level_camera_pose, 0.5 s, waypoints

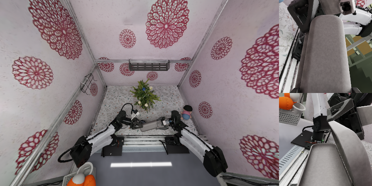R 150 703 224, -97 8 -21, -23 -24 94, 56. L 20 685 218, 97 10 -22, -6 -77 -64, 55. Camera 892, 0 77 64, 100 -1 0
R538676306403508479477476594056 L505671304597510478494423436055

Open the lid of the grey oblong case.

R538674303404506474474458587046 L505668301596505474492412453043
